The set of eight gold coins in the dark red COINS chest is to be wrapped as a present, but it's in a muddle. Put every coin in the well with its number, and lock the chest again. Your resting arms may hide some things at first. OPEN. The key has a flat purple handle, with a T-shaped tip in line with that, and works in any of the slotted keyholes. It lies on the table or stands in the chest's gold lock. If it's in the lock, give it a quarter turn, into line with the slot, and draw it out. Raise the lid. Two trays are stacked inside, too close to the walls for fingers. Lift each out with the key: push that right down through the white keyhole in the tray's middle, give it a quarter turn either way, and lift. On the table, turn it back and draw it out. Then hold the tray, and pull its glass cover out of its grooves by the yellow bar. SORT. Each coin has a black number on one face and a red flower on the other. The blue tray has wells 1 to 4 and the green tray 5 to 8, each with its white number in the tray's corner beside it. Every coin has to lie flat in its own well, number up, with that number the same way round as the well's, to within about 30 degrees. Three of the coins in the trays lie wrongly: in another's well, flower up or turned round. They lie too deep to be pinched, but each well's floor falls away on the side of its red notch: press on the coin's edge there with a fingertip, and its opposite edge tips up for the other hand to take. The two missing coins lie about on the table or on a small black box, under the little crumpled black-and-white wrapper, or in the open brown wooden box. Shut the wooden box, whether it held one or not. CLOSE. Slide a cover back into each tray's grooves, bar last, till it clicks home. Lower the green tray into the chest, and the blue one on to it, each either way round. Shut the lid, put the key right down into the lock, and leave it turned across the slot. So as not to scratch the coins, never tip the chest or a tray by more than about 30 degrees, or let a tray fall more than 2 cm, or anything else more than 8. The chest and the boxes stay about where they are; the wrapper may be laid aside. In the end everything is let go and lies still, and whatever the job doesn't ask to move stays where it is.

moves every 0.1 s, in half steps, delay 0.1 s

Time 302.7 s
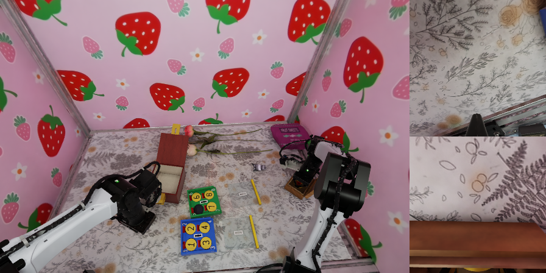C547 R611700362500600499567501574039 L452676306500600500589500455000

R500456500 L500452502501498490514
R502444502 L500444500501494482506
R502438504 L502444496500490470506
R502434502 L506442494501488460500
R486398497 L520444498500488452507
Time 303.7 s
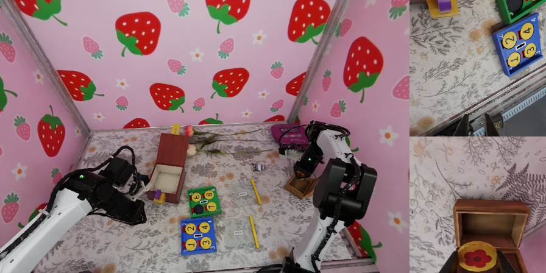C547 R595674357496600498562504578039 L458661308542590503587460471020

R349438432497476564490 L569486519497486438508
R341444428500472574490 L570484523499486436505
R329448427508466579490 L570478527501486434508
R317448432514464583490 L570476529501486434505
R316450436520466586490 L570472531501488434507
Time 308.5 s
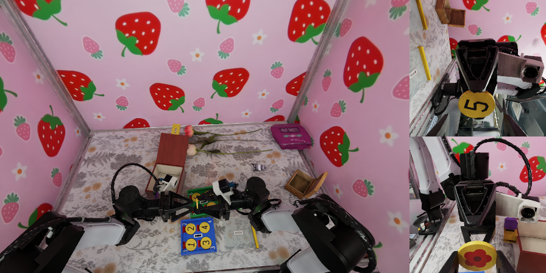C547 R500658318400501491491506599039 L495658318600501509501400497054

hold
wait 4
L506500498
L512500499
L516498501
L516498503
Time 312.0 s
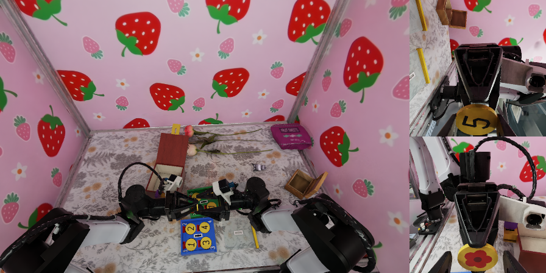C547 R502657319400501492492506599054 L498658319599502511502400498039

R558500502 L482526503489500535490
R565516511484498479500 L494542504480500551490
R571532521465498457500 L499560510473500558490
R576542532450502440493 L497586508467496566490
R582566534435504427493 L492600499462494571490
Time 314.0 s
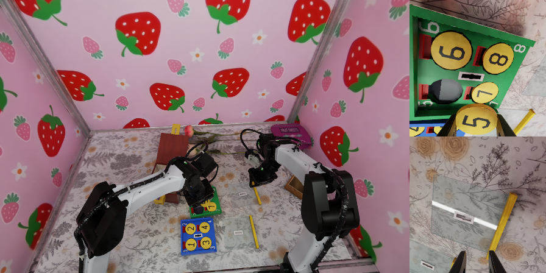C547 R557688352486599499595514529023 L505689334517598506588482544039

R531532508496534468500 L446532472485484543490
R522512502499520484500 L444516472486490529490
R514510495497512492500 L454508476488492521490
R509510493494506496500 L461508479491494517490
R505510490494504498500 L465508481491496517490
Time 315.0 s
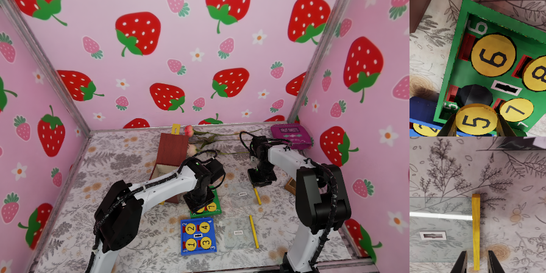C547 R560692353499600500599501515023 L499692330498600501587501549039

R500502494 L498504500
L498504502
L498504500
L498504500
L500504498
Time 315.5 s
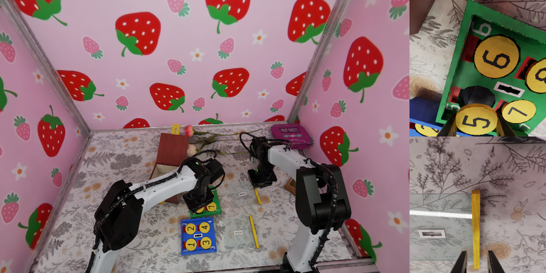C547 R561692353499600499599501515023 L498692330498600501587501550039

hold
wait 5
L502506502
L500512502
L500516502
L500518504
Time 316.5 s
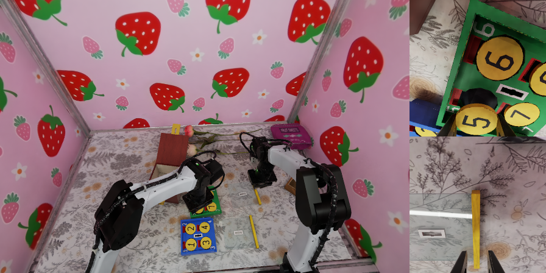C547 R561692353499600499599501515023 L498694330497600500587502550039

L502518506
L502516506
L502512504
L502506502
hold
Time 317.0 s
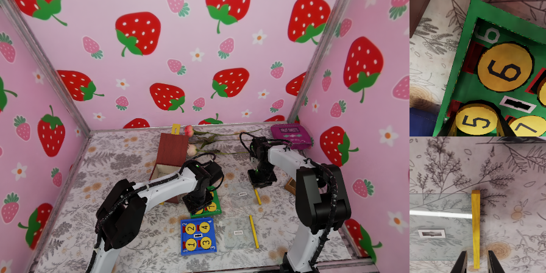C547 R561692353499600499599501515023 L498697331497600500587502550039

hold
hold
hold
L502498498
L504498498
L504498496
L504498498
L504498498
L504498498
L504498498
L504498498
L504498498
L504498500
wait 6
L502498502502498500514
L502498502500498500507
L502498502500498500506
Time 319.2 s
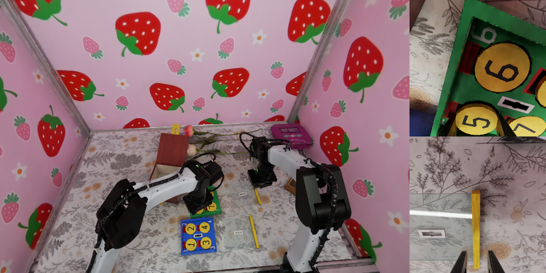C547 R561692353499600499599501515023 L499696331499600501587501550047

hold
L496502496
L496502496
L496474496
L496446496
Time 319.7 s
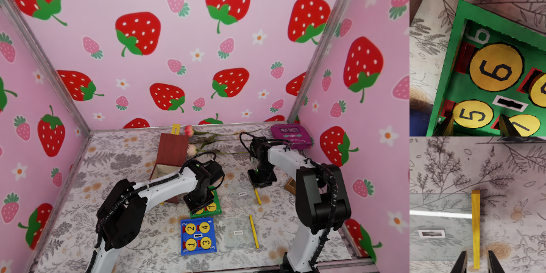C547 R561692353499600499599501515023 L499695331499600501586501550046

L496448498
L494464496
L491484491
L491488491
L494486496
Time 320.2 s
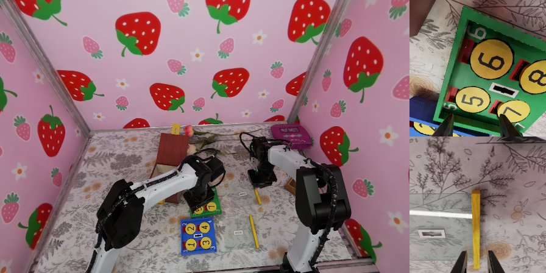C547 R561692353499600499599501515023 L499691331498600500586502550046

L496486496
L496488498
L500488500
L500488500
L500488500
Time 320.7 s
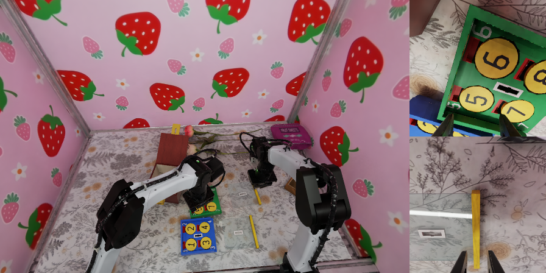C547 R561692353499600499599501515023 L498691331497600499586503550046

L500490500
L500494500
hold
L498504500
L500504500
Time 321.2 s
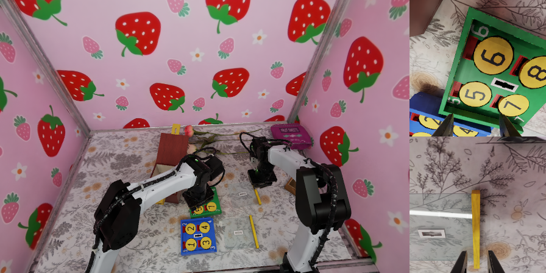C547 R561692353499600499599501515023 L499689331498600500586501550046

L500504500
L500504498
L500504500
L500504500
L500504500
L500504500
L484504505516512497489
L469504510533524492489
L457498515549534492482
L469480538561540485488
L480474555571544483482
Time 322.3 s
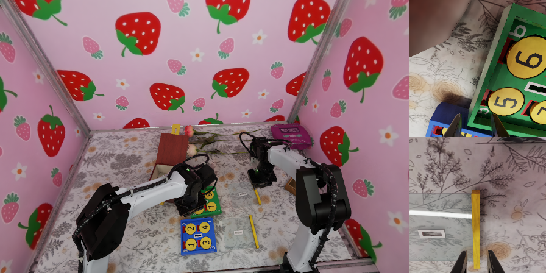C547 R561692353499600499599501515023 L489691327499599511592496539024

L481480559573544486488
L484488557575544490482
L487488561577542492488
L503480560561530493500
L516470559545518491500
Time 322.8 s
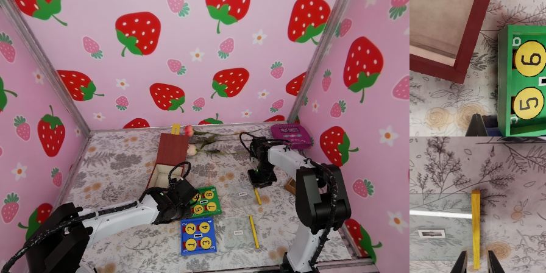C547 R561692353499600499599501515023 L481694328511590542598484508000

L526464556533508490500
L517470543525502492500
L512476533519500493500
L508480529516498495500
L506484523512498495500
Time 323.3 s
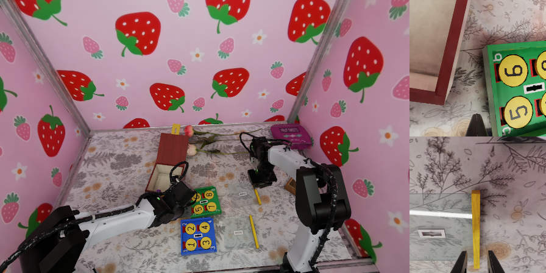C547 R561692353499600499599501515023 L484691333514585550598481504000

L503488516508498497500
L501492510
L500498504
hold
hold
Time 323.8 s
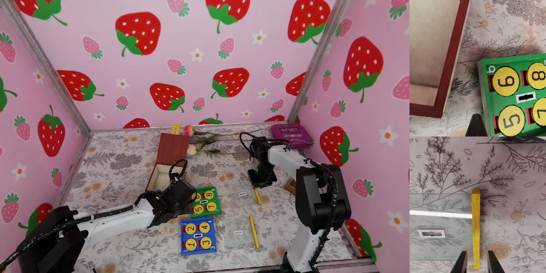C547 R561692353499600499599501515023 L484690335515584553598480504000

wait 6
R500508500 L498518498
R500516500 L496532500
R500520498 L496540500
R500524498 L502538502
R498524500 L508532505
R498522502 L510524505
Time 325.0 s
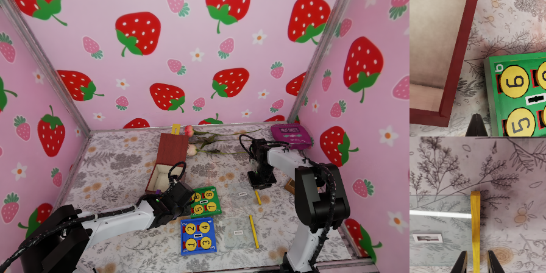C547 R561696352499600498599501515023 L483694335515584553598480505000

R498514502 L508520503
R498514504 L510518501
R498514502 L512516501
R498518500 L514516499
R498518498 L518512501
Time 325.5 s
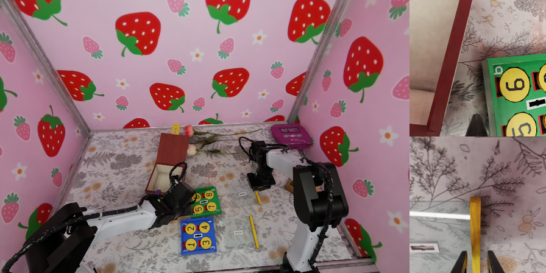C547 R561699352499600499599501515023 L484695335515584553598480505000

R498512500 L518508501
R498506502 L516504503
L516502505
L516502505
L516502505
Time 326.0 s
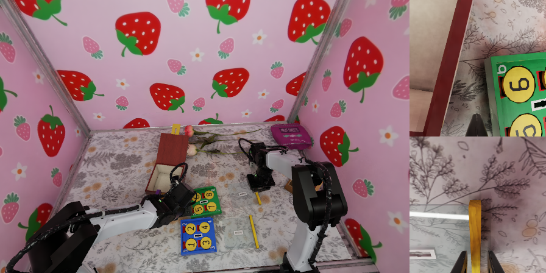C547 R561700352499600499599501515023 L484696335514584552598481505000

L516502505
L514500503
L510500501
L504500500
hold
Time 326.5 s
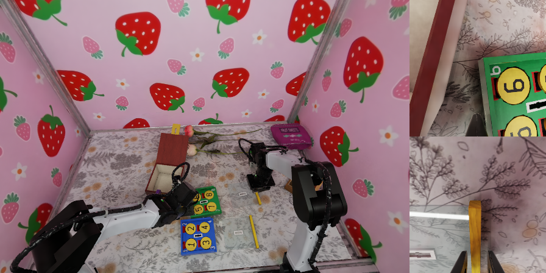C547 R561700352499600499599501515023 L485696336515584552598480505000

hold
R498500500500500500478
R498500500500500500478
R500500500500500500492
R500500500500500500493
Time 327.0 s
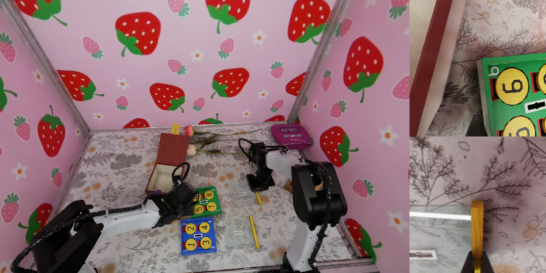C547 R560700352499600498599501515008 L486696336515584553598480505000

R500500500500500500493
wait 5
R500478500
R500456500500498498493
R483448493
R465444491502496496493
R453452488506496496493
R453460488506498498493
R462464493508502499493
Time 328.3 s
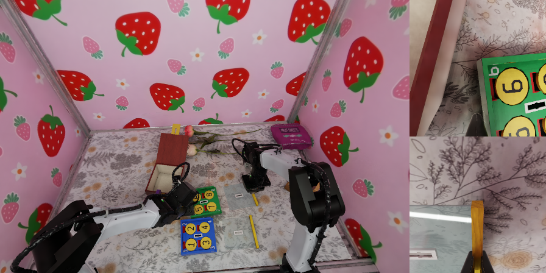C547 R553697349501600496598500520008 L486696336515584553598480505000

R480468500508504499493
R486470503508504499493
R488470503508504501493
R484470503508502501493
R482470503508502501493
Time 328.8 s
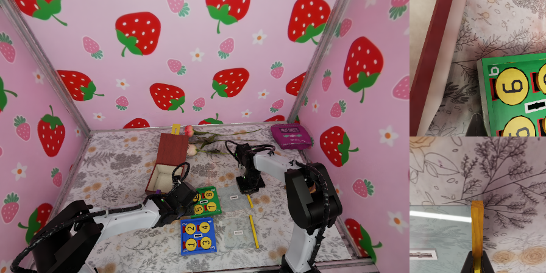C547 R549697347502600496598499520008 L486696336515584553598480505000

R482470503508502501493
R484470503508502501493
R486470503508502501493
R488470505508502503493
R490470505508500505493
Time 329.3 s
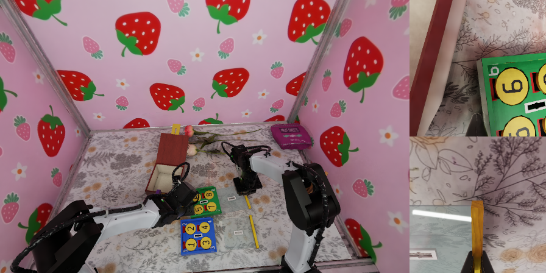C547 R547697346505600497598496520008 L485696336515584552598480505000

R489470507506500504493
R489470507506500504493
R489470507506500504493
R489470507508500507493
R489472507508500507493
R489478507506500506493
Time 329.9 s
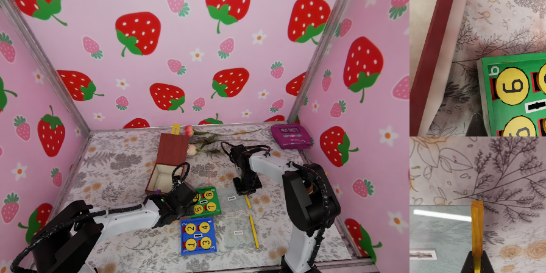C547 R547694346505600498598495519008 L485696336515584552598480505000

R491488507
R498500504
R506506498
R508506499
R508506499
